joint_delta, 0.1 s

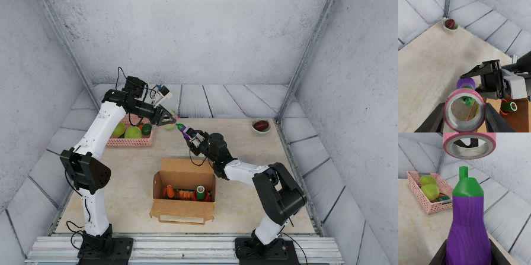R joints 32 95 50 39 -10 -25, 406 -13 236, 74 67 -11, 65 -65 40, 41. L joints -16 116 129 -68 48 24, 416 56 329, 16 -82 -55, -86 -39 34, 47. Camera -145 -56 875, 66 0 -75, 0 -100 1

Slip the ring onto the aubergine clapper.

R500500500500500500494 L497500502497495500498
